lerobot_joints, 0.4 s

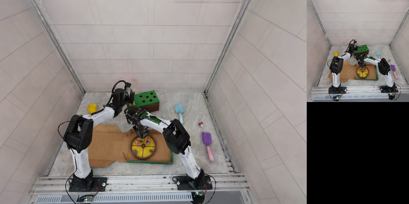R joints 48 125 102 -66 -2 99, 278 11 49, -2 2 -100, 77 63 0, 11. L joints -21 114 80 17 -1 2, 556 84 195, 89 -34 -30, 37 93 5, 30. Camera -122 -58 893, 64 -2 -77, -2 -100 1
{"right_j1.pos": 47.7, "right_j2.pos": 125.2, "right_j3.pos": 101.5, "right_j4.pos": -66.1, "right_j5.pos": -1.9, "right_j6.pos": 98.5, "right_grip.pos": 12, "left_j1.pos": -21.3, "left_j2.pos": 114.0, "left_j3.pos": 79.9, "left_j4.pos": 16.5, "left_j5.pos": -1.3, "left_j6.pos": 2.4, "left_grip.pos": 32}

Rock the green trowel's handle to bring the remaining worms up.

{"right_j1.pos": 47.7, "right_j2.pos": 125.0, "right_j3.pos": 100.9, "right_j4.pos": -66.2, "right_j5.pos": -2.3, "right_j6.pos": 98.5, "right_grip.pos": 37, "left_j1.pos": -21.3, "left_j2.pos": 114.0, "left_j3.pos": 79.9, "left_j4.pos": 16.5, "left_j5.pos": -1.3, "left_j6.pos": 2.4, "left_grip.pos": 32}
